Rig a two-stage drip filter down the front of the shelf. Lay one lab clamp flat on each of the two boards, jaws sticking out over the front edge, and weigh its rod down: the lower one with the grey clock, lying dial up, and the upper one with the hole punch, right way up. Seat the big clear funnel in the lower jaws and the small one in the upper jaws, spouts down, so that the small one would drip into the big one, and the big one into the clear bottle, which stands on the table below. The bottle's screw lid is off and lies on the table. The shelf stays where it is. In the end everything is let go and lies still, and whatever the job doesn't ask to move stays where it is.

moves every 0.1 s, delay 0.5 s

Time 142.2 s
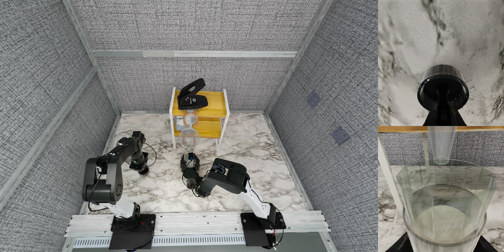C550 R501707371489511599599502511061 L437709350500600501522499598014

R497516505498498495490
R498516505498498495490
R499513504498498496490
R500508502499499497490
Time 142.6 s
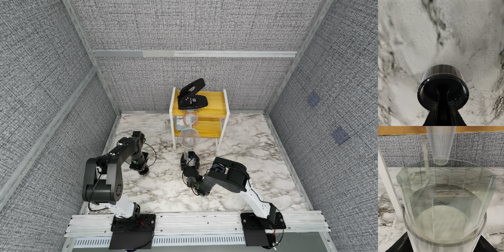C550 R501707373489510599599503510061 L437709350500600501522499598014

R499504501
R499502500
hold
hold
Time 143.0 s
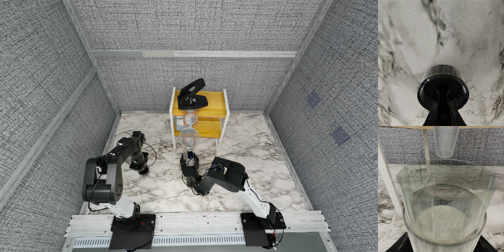C550 R501709374488511599599501512061 L437709350500600501522499598014

hold
R500501501
R500501503
R500501504
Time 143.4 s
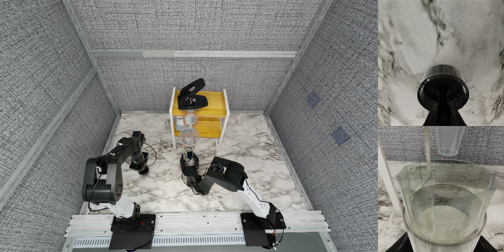C550 R500711374488512598599500513061 L437709350500600501522499598014

R500502505
R501502504
R501502503
R501502502
R501502501
R501502501
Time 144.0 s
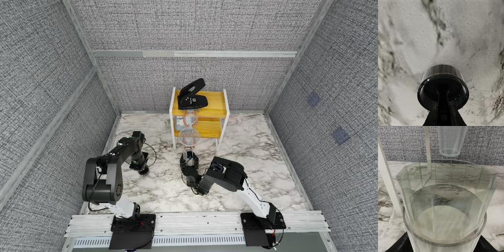C550 R500711375488512598599500513061 L437709350500600501522499598014

R501502501
R501502501
hold
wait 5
R501501500499500500529 L500500500500500500527
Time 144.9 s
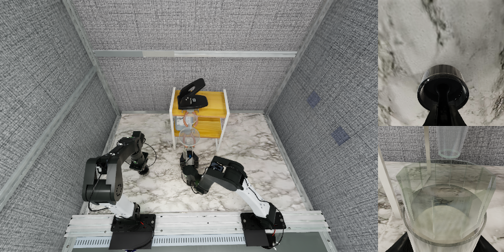C550 R500711376488512599599500512061 L437709350500600501522499598014

R501502500499500499529 L500500500500500500527
R501501500499500499525 L500500500500500500520
hold
R499500498
R499499498
R499498499
R500497487 L500487500
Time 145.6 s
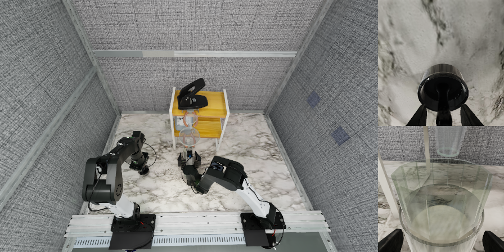C550 R500711376488512599599499512088 L437709350500600501522499598039

R501496476 L500475500
R504495467 L498463501500503500500
R503488462502501503500 L497455503502505500500
R508476462502500503500 L494454500502509500500
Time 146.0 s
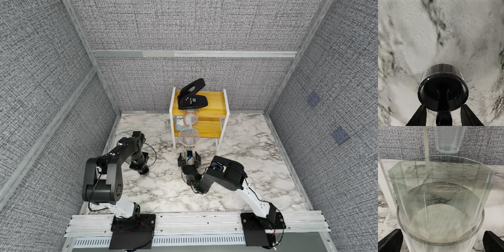C550 R501712376488513598599498512088 L437709350500600501522499598039

R513470465501500504500 L492458495501513501500
R514468472501501505500 L492466494500513501500
R517462467499499504500 L491464493500517501500
R521460458497496502500 L488459494501521501500
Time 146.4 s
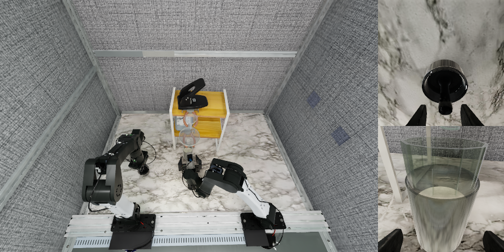C550 R501714371487515598599496514088 L437706349500600498522502598039

R519470467497497500500 L490466496502517501500
R511481483 L495477497502512501500
R507498496500503499500 L499488496501507501500
R508505499500503497500 L499491498501504500500
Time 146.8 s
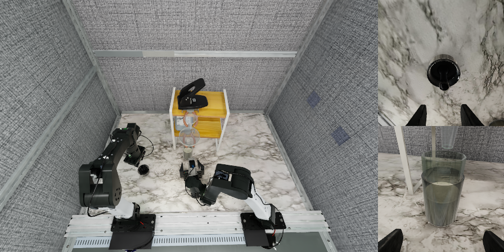C550 R503708358482516597598498518088 L434694350500600499531501595039

R507502499500503498500 L499491501503503501500
R507502500500503498500 L499491503503502501500
R506502500 L499492504504501501500
R504500500 L499493503503501501500
